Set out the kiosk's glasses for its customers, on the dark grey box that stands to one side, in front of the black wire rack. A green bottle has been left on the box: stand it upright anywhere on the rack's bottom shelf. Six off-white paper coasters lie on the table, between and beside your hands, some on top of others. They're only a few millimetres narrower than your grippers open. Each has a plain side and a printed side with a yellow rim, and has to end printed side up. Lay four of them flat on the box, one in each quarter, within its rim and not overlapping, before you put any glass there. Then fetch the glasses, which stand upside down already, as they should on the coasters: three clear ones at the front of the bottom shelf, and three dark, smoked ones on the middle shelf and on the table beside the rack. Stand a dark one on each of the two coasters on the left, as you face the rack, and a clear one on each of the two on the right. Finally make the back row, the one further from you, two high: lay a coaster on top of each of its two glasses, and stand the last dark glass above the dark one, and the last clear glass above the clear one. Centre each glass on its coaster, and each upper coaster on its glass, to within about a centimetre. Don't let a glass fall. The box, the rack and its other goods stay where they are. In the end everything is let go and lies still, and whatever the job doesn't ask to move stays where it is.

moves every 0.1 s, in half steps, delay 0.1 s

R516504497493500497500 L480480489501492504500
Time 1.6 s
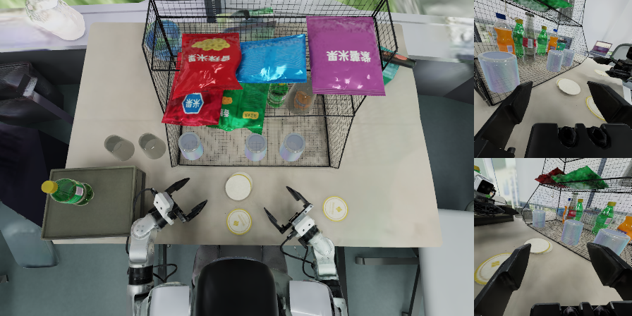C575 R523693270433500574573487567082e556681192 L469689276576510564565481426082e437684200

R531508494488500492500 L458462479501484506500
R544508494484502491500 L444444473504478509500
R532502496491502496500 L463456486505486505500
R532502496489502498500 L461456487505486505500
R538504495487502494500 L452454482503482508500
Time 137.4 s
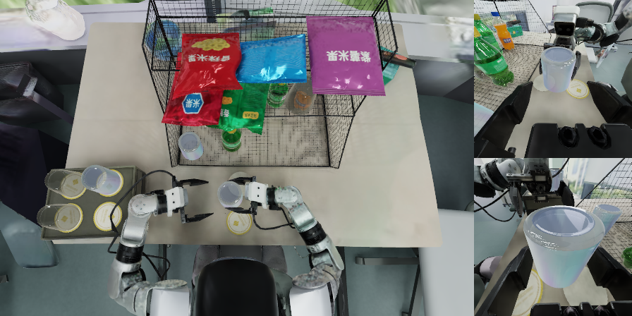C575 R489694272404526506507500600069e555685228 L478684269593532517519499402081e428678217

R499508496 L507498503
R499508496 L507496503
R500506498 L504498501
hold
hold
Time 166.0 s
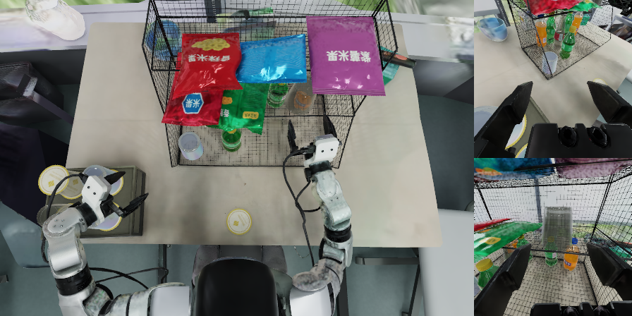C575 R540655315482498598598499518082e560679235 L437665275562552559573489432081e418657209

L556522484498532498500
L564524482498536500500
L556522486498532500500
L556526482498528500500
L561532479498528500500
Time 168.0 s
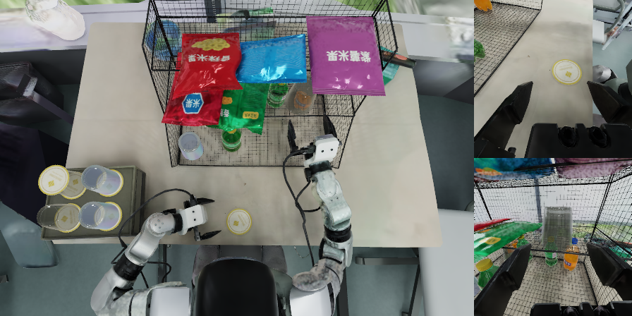C575 R540655315482498598598499518082e560679235 L483699257580557517524496403081e424672211

L536528483504508501500
L530522484504508499500
L526518487502506500500
L523514490502506500500
L519512491
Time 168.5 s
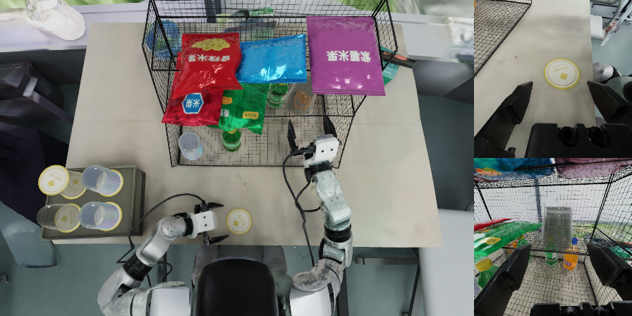C575 R540655315482498598598499518082e560679235 L489704254580558515520498402081e426675211

L517512491
L517510491502504500500
L519510491
L515508493
L511502496
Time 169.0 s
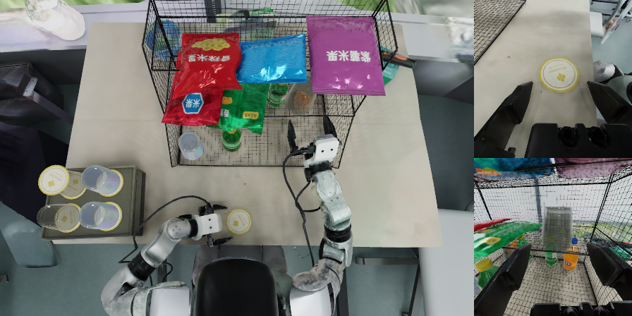C575 R540655315482498598598499518082e560679235 L491706253580559514518499402081e427676212

L508500497
L508498499
L508498499
L508496497
L506498497
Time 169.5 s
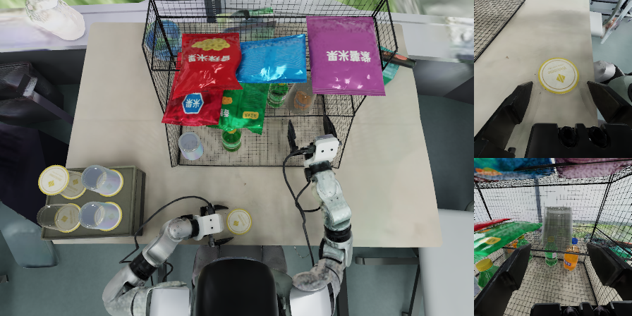C575 R540655315482498598598499518082e560679235 L491707253580559514518499402081e427676212

L506498497
L504498499
hold
hold
hold
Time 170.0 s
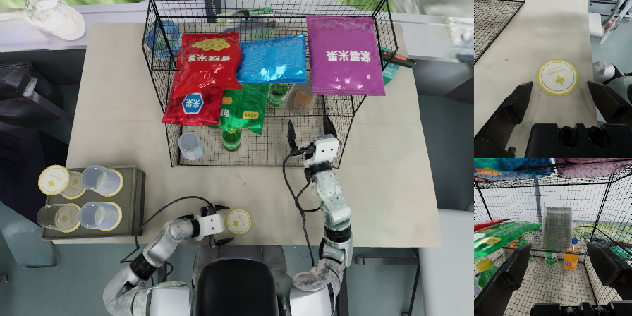C575 R540655315482498598598499518082e560679235 L492706252580558514518499402081e427677212

hold
L499518504
L498536511
L500538510
L503530506
L513516502
L518510501
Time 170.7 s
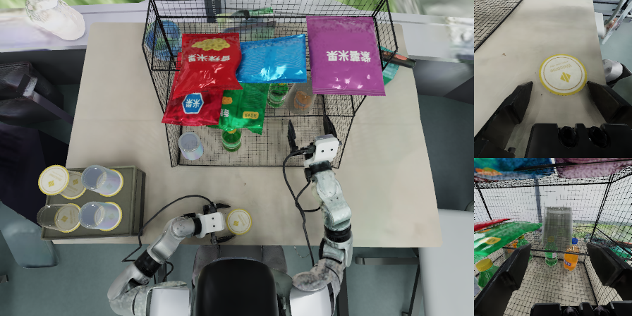C575 R540655315482498598598499518082e560679235 L493711254581557515517501402081e429679213

L520510500
L522510500
L516510499
L509510496
L503510495496500503484
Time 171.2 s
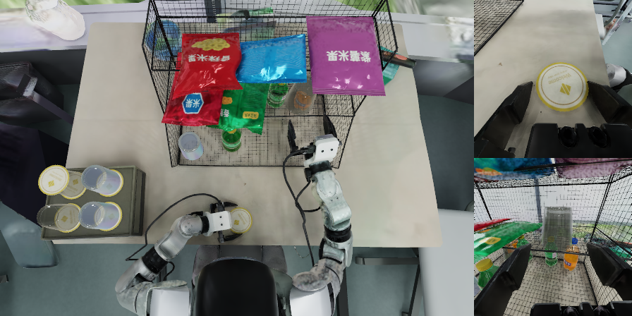C575 R540655315482498598598499518082e560679235 L498711255581557515517501401081e432682215

L499510496496500503484
L497510496496500503489
L495510497496500503489
L495510497496500503489
L495510497
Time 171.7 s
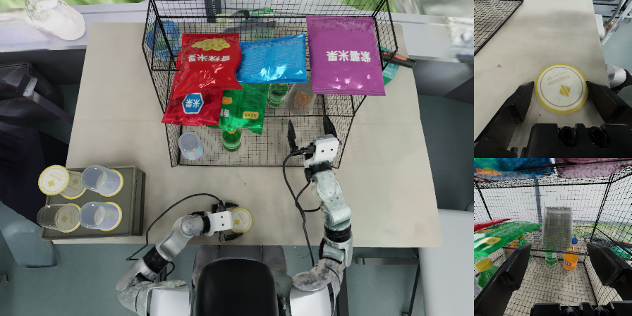C575 R540655315482498598598499518082e560679235 L499711255581556514517501401078e432682216

L495510497
L495490497
L495470497
L495472497
L502476500
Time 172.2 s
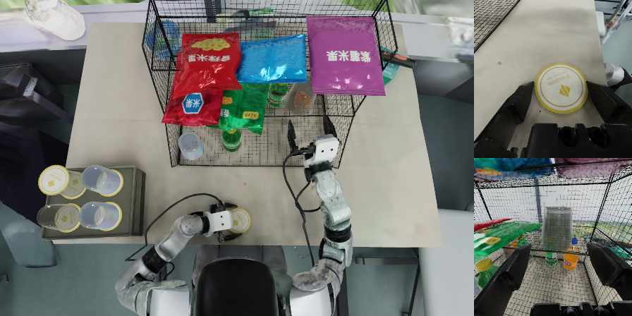C575 R540655315482498598598499518082e560679235 L498709255579559514518499402078e432681216

L504488501
L502490502
L502490502
L504490501
L502494502
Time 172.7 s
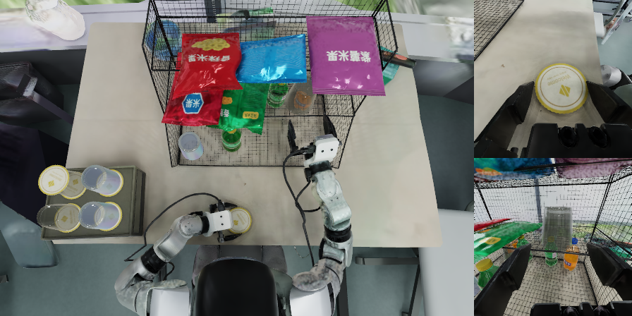C575 R540655315482498598598499518082e560679235 L498708255580558514518499402078e431681216

L502496500
hold
L476486514500492500490
L452472529498482500490
L438464538498474500490
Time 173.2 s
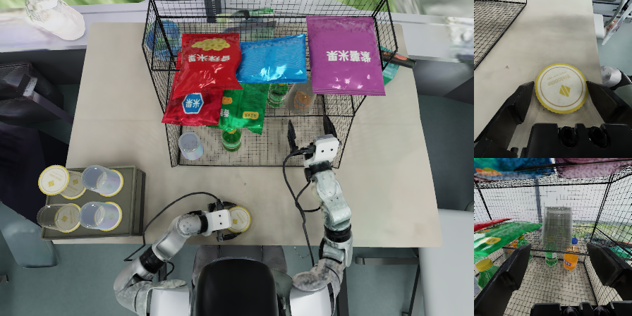C575 R540655315482498598598499518082e560679235 L494706257579558517521500402078e430680216

L454472529498480500490
L452472529498480500490
L443468531496478501490
L431464537496472501490
L448472530498478498490
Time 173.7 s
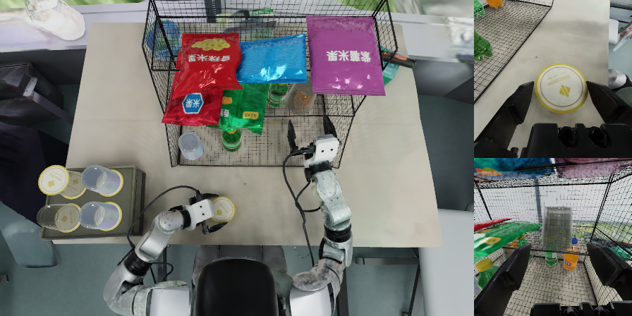C575 R540655315482498598598499518082e560679235 L483698264575559529537498407078e426676213

L434460530498474498490
L411446536496466501490
L389428538496458501490
L386420533498456498490
L385414525500456498490
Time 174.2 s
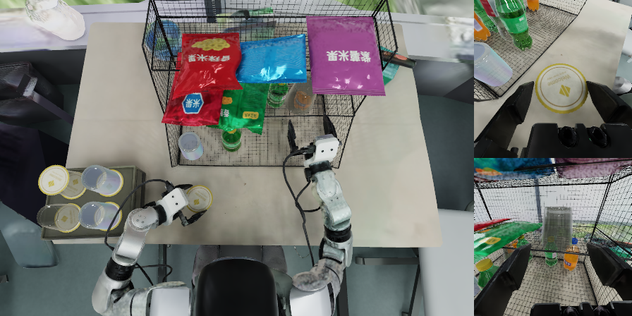C575 R540655315482498598598499518082e560679235 L463684271565559547560497420078e422668211

L384410521500456500490
L385410519500456500490
L385410517500456498490
L383412515499456496490
L381412515499454496490
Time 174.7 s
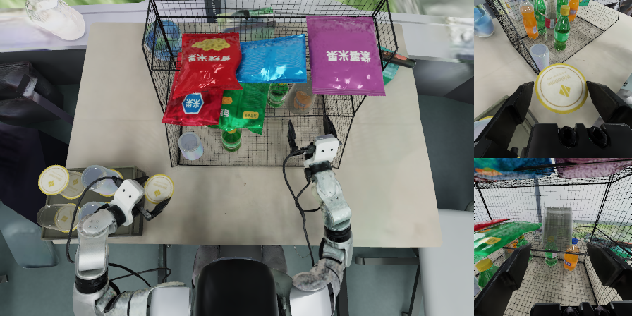C575 R540655315482498598598499518082e560679235 L442667274550560562579498438078e419660210

L389432516502456498490
L395452517502458498490
L405468515502462498490
L407488517502460502490
L411506516502462502490
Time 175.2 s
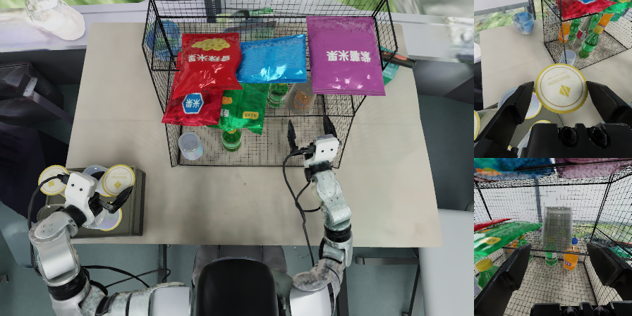C575 R540655315482498598598499518082e560679235 L423657278533559574592496462078e417652211

L418514517503464504490
L443512510500476502490
L455512508501480504490
L457514508501482504490
L457514508501480504490
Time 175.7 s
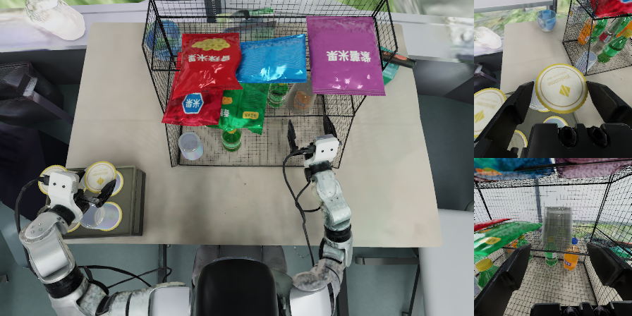C575 R540655315482498598598499518082e560679235 L412661280519559578597498478078e417653212

L461512507500482502490
L466510504500486502490
L470508503500488502490
L472506503501488504490
L472506503501488504490
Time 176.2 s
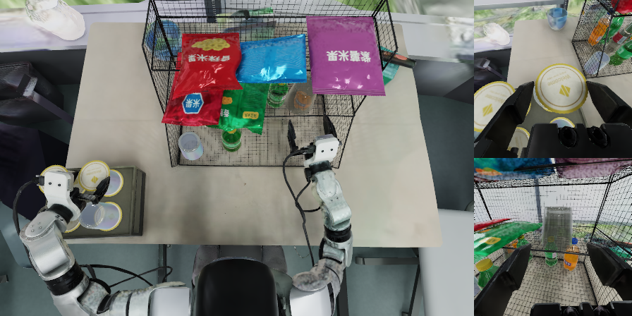C575 R540655315482498598598499518082e560679235 L407663282513559580599499485078e417654212

L472506503500488502490
L476504502500490502490
L482502501500492502490
L486500499500494502490
L487498498
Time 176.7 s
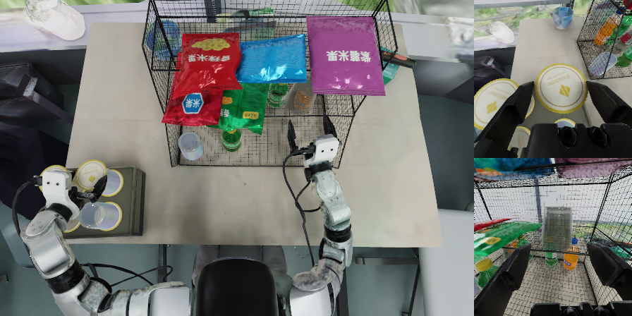C575 R540655315482498598598499518082e560679235 L405665282510559580599499489078e418655212

L487498498
L488498500
L490496500
L494498499
hold
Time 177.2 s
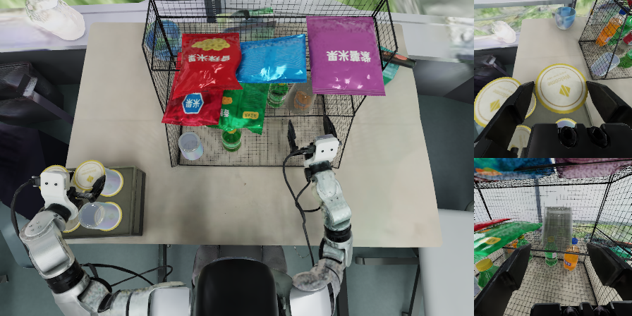C575 R540655315482498598598499518082e560679235 L404665282508559580600499491078e418655212

hold
hold
hold
R495496529500510500500 L502510500
R490492557500518500500 L502522500
R491500577498516498500 L504524499
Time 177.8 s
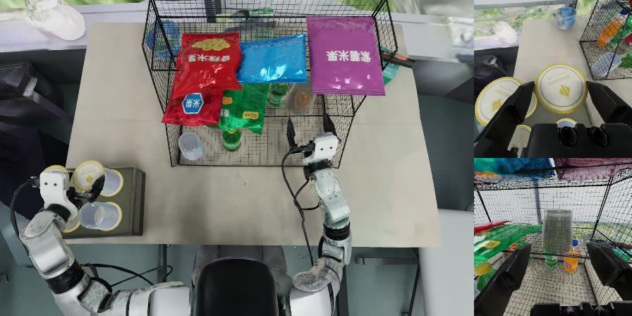C575 R538652320486496599599500514082e558678238 L404665282507558581600500491078e418656212

R497514576495510497500 L502522500
R501514553498506498500 L502514500
R499512539 L502510500
R496506533 L502506500
R496500525500500498474 L502506500498500500514
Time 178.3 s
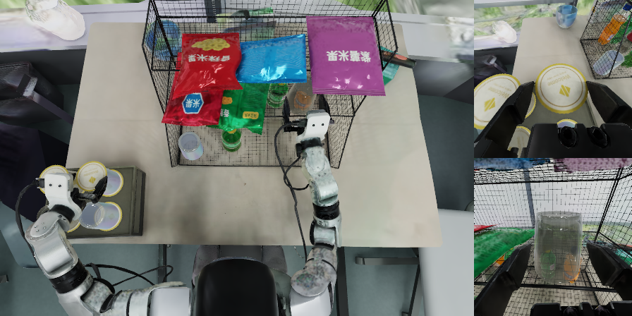C575 R538654331491498600600500509082e554675246 L404668282507558581600500491078e418658212

R496502513500500498474 L502506500498500500506
R496500503500500498485 L502504500
R496500501500500498487 L502504498
R496500501500500498487
R496500501500498498487
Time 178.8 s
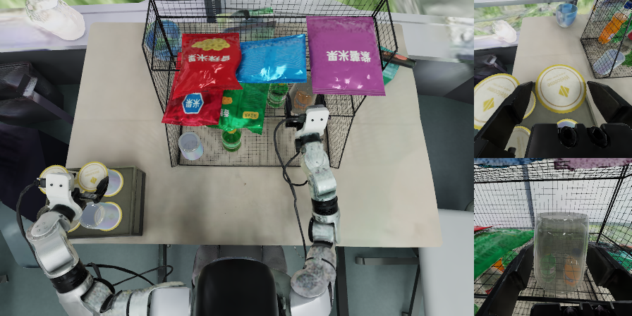C575 R538654333491499600600500509069e553674248 L404668282507559580600500491081e418658212

hold
hold
L500486500508500499500
L500476502512500498500
L500470502514500499500
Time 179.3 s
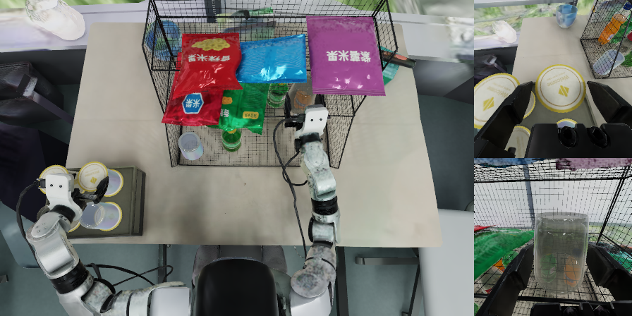C575 R538654333491499600600499509069e553674248 L404667282507557582600500492081e418658211

L500472502512500500500
L502480502510502498500
R501490496 L502476502512502498500
R501482494 L502468502516502497500
R501484492 L502474502512502498500
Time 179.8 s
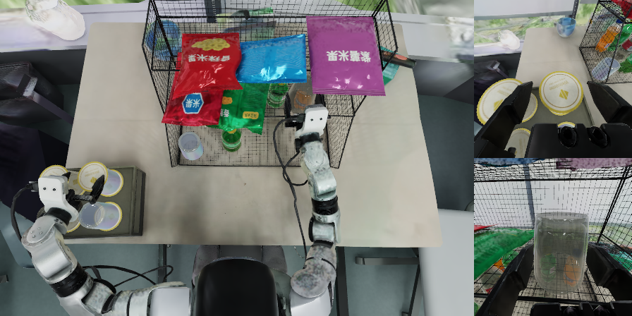C575 R538654333491500600600498509069e553673248 L403662282506550586600500493081e418659211

R499486494 L505484503508502499500
R499486496505500503490 L507492503
R500488498 L507494503
R500488498 L505496503
R500490498 L505496503
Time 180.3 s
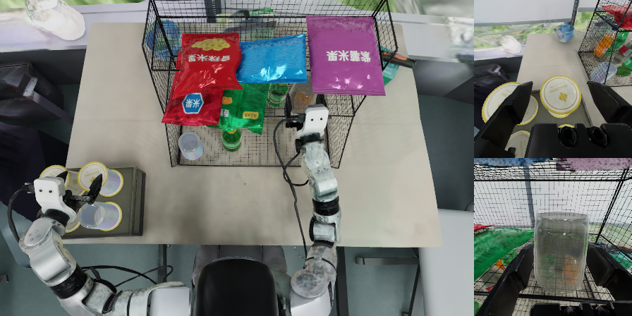C575 R538653332491500600600498509069e553673248 L403661282507547588600500492081e418659211

R498490498 L504496501
R498494500 L502498502
R500496500
R503496469 L516500497500508502500
R504500440 L531502494499518504500
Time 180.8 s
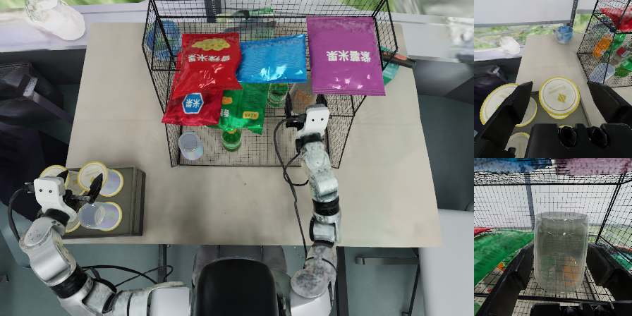C575 R538652331491498600600499509069e554674247 L404660282508547588600500491081e418659211

R504500420 L543500492499524504500
R502498445 L528500495500516502500
R500500443500496500490 L530498495500516502500
R500506435498492500490 L533500494499518504500
R500510419498490500490 L543502492499522504500
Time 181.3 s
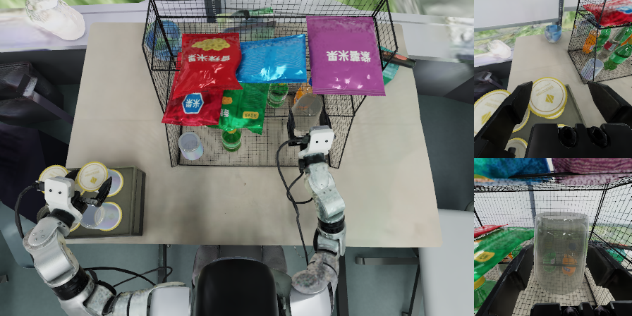C575 R539652314488498599599499512069e558678238 L412660281521548585597502475081e418659209

R498504445500492500490 L530500495500516502500
R487510451500480500490 L537500493500520502500
R481520449498468498490 L549504489498528502500
R474526448498460498490 L565510488499534504500
R468520459500456500490 L569514488499536504500
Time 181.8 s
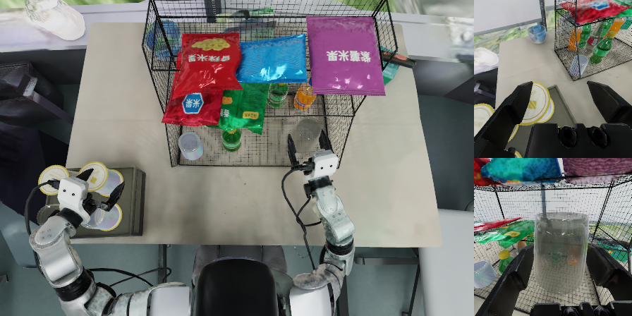C575 R536654303471498596596499529069e561681228 L421660279534549580591504459081e419659209

R468520469500456502490 L573518489500538502500
R471526475498458500490 L576524490500538502500
R469534477496460501490 L577530490500536500500
R467540477496460499490 L580532492502536500500
R479534485496474499490 L554522494500524498500
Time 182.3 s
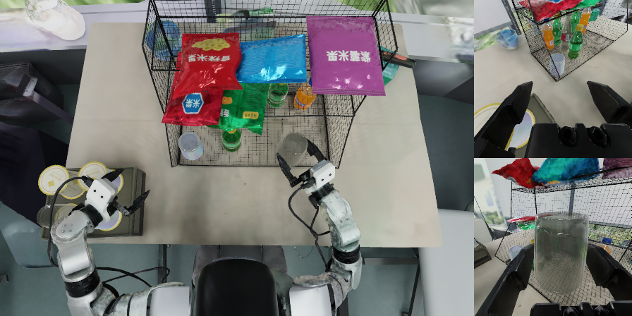C575 R526657296440496580580500560069e564680222 L438665277554549568576506435081e419662208

R477536486495476497490 L554526496502524498500
R466544482495472497490 L560532495502526498500
R473542485495476497490 L552528497504524497500
R466548482496476499490 L550528497502524498500
R455556476496472499490 L554530496502524498500
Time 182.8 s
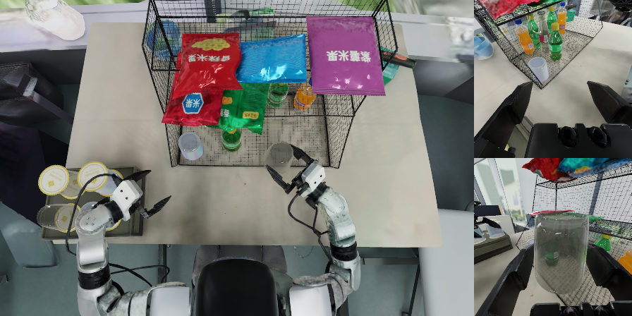C575 R519662292425496566566499575069e563681221 L449671276567547557563505423081e421666210

R455554478496476499490 L550528495502522498500
R455556476495474497490 L550528493501522496500
R450560472496472499490 L549526491503524493500
R452560472496474499490 L547524492503522493500
R452560470496472499490 L547524490501522494500
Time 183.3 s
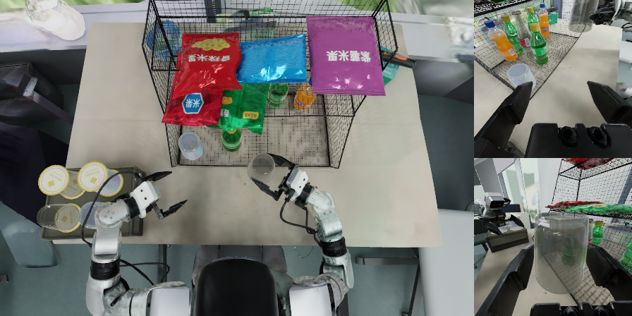C575 R508672287413495549549500587069e560684221 L460676275578543545549504413081e422669212

R449562464495470497490 L549522487501524492500
R454560468495472497490 L547520488501522492500
R453562464497470496490 L544518486501522492500
R455560463498470498490 L544516484500522490500
R457558463496472499490 L540516485498522490500
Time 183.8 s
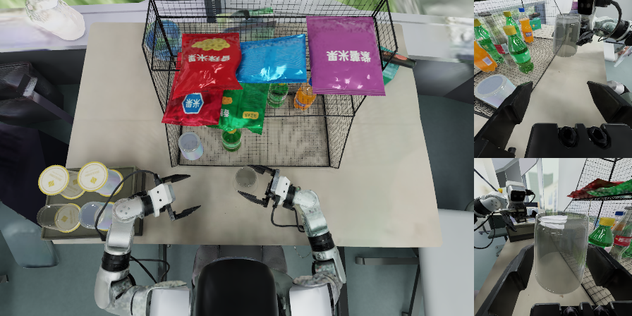C575 R498682280404496528528499596069e556686222 L470680272587538532534502406081e424673215

R471542473496482499490 L526510489499514494500
R475536476495486497490 L523508492499512496500
R478534478498486498490 L521506492501512494500
R478534478496484499490 L523506492501512494500
R480530481496486499490 L519506493501508496500
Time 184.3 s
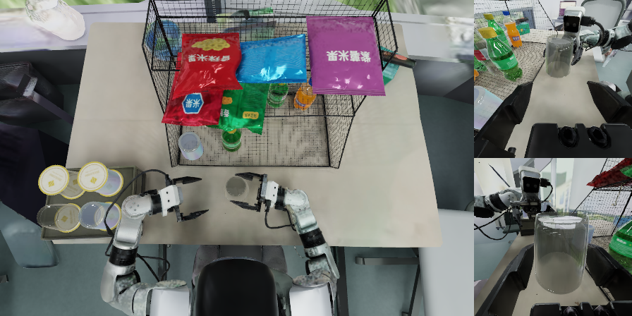C575 R493688276401496516516499599069e552688224 L475682270591535523524500403081e426675216

R483526483496490499490 L515504495501508496500
R485524482496492499490 L513504496501508496500
R487522482496492499490 L513502496501506496500
R487522484496492499490 L513502496500506498500
R485520484498492498490 L513502496500506498500
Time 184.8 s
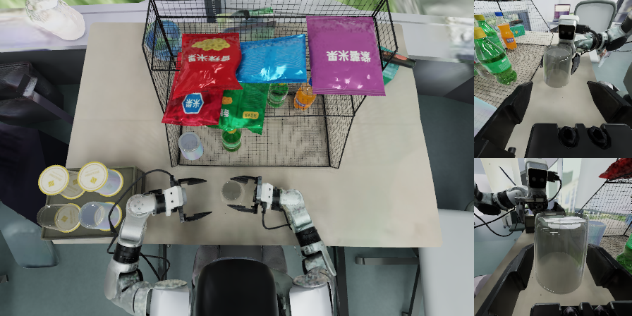C575 R490692273401497510510499599069e551688225 L477683270593533519520499402081e427676217

R487518486496492499490 L511502496502506498500
R492514489496494501490 L508502497
R496512491 L506498499
R497510492 L504498499
R497508492 L504498499
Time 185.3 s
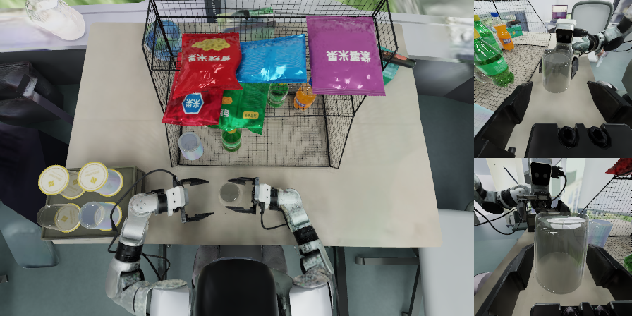C575 R489693273400496507508499600069e550688225 L478684269593532517518500402081e427677218

R497508492
R497506492
R499506494
R499504496
hold
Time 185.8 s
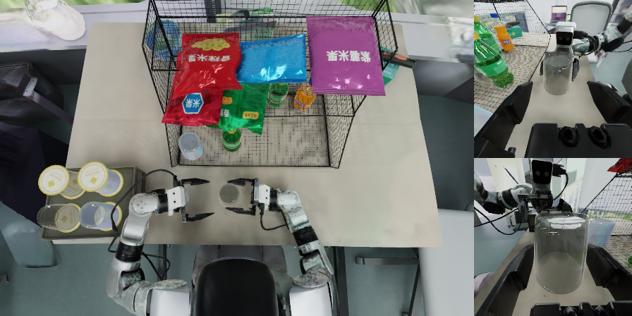C575 R489694272400496507507500600069e549689225 L479684269593532517518500402081e428677219

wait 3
L523504506
L549510514
L564514515
L563518511
L550516505
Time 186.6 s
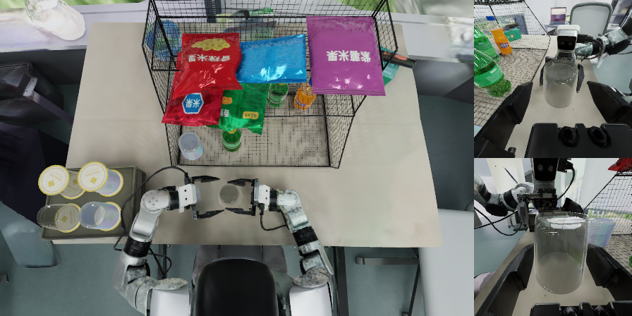C575 R489694272400496507507501600069e549689225 L488685271594531516517501401081e430679222

L537514503
L519510503496498503468
L509506503498498500468
L502504500498498500481
L502502500500500500491
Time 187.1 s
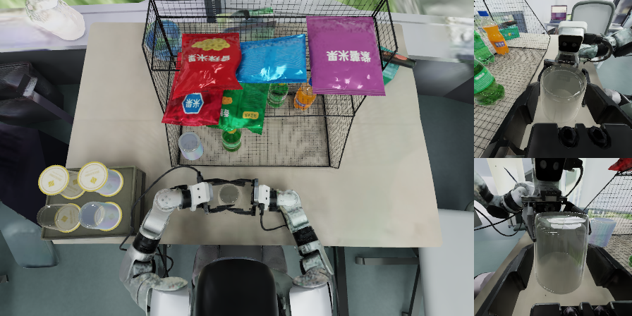C575 R489694272400497507507501600069e549689225 L493686272593532516517499401059e433681224

L502502500500500500491
L502502500500500500491
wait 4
R498498500500500500514
R498498500500500500514
R500498500500500500510
hold
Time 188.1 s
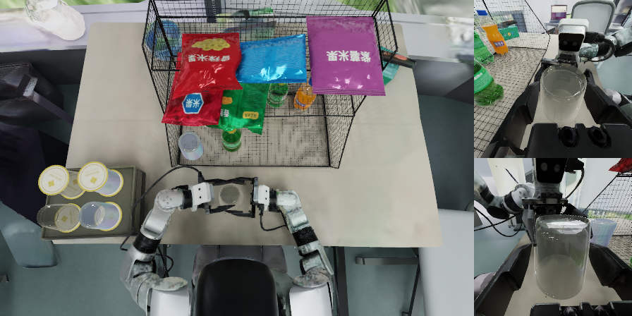C575 R488694271400496506506500600081e550689225 L493687272593532516517499401059e433681224

hold
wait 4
R512500500 L487500498
R524500500 L475500496
R538498499500502500500 L452486494498496500490
R549496499500506498500 L438470493500490498490
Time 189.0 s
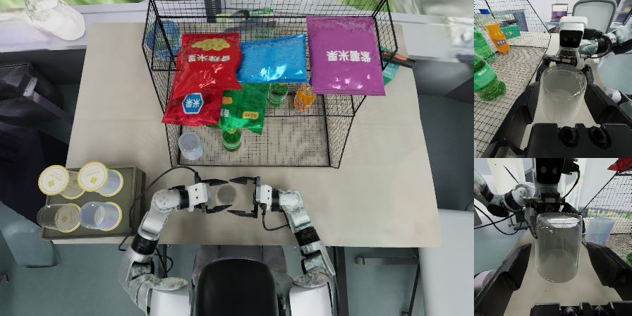C575 R492694271400498507507501600081e551688224 L489687272593533517519499402059e431680222

R553494499500506498500 L430460492502486498490
R535492500 L452468494501492496490
R531490501497508496500 L457458500502486498490
R535490502497512492500 L452448503500480498490
R543488502496514491500 L441440500500472500490
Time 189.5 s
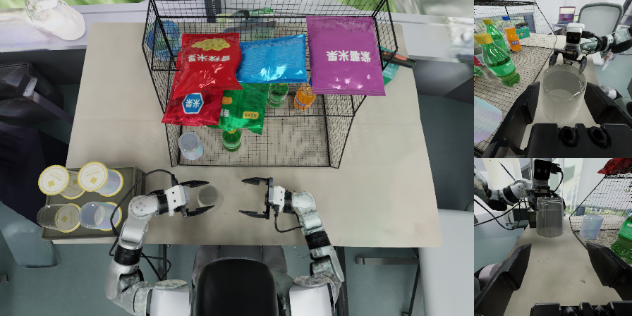C575 R501693271401503512512501599081e556686221 L476679270591532527529499404059e426675216

R529490505497510496500 L458454503502480498490
R529490505497512496500 L458454502502480498490
R534490506497514494500 L450448505500476498490
R540490505496514491500 L440440503498470500490
R527490505499510494500 L458456502500478500490
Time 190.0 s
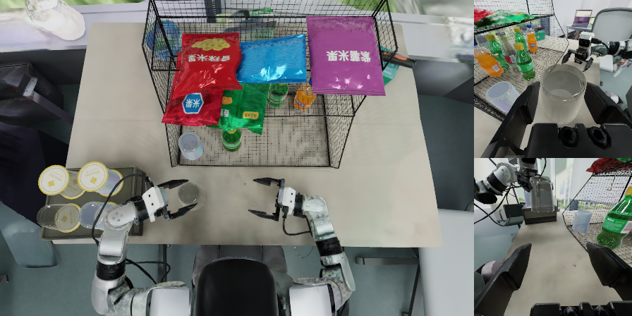C575 R508691272403509520521502598081e562683217 L465667271584532545547500412059e422670211

R527490503497512494500 L456458502500478498490
R533492504497514492500 L448452503500474498490
R541490503496516491500 L436444503498470498490
R529492505499512494500 L454460504498478498490
R531490503497514494500 L448464505500476498490
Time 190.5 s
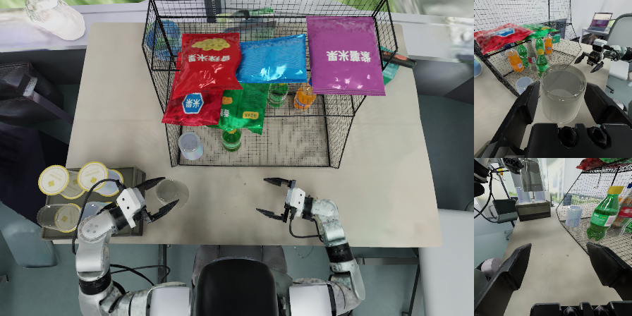C575 R514690272405515528528502596081e565680213 L456657271576532557560500420059e420665209

R537492503497516494500 L436466505498472498490
R543492500497518492500 L426460507498468500490
R543490502497518492500 L420466508500466498490
R545488502497518492500 L416472509500466498490
R543490502497518492500 L412480510500466498490
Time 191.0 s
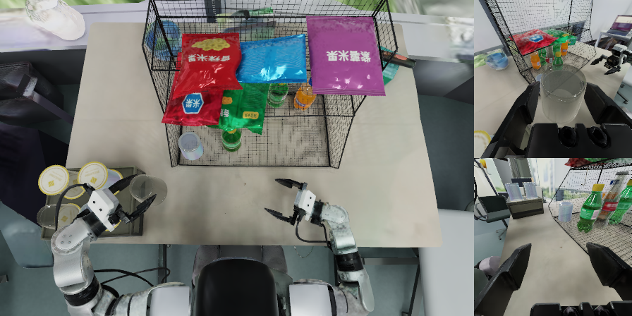C575 R521689272410521537539503592081e568676208 L442650273562531572575500434059e419661207

R545490502497520492500 L410486510498466500490
R545490500499520492500 L408490510498466500490
R547490500499520492500 L406492511498466500490
R547492500499520494500 L405494513500466500490
R549492501497520494500 L404494511500466500490
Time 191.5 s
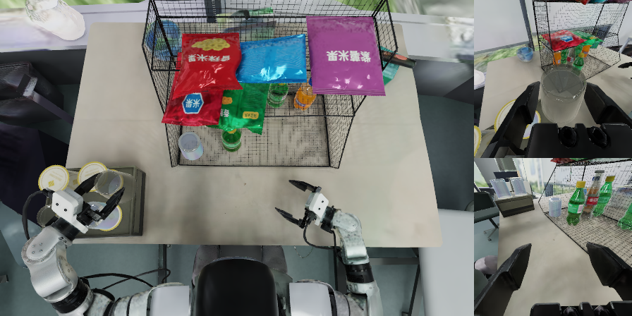C575 R531687271417527549552503585081e570672202 L421648275541531586590499457059e418658206

R549492501497520494500 L406496511498466500490
R549494501499520494500 L406496511498466500490
R549494499499520494500 L406496511498466502490
R551494499499520494500 L406498511498466502490
R551494499499522496500 L406500511498468502490
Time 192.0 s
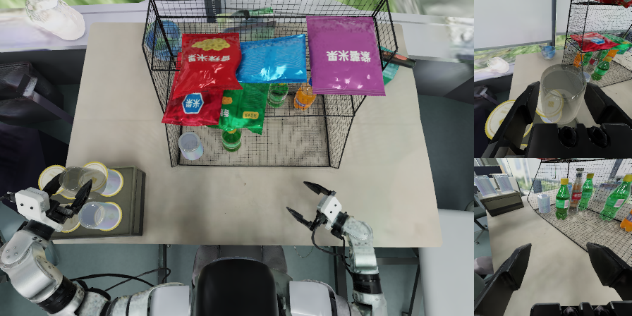C575 R539687271425531558562502579081e570670198 L404647277522532592597499477059e418655208

R553494499499522496500 L406504511498468500490
R551496499499520496500 L412508510498468500490
R538496499499516496500 L438510505498476500490
R535498500498514498500 L450514505496482503490
R533500500498514498500 L457514508496486503490
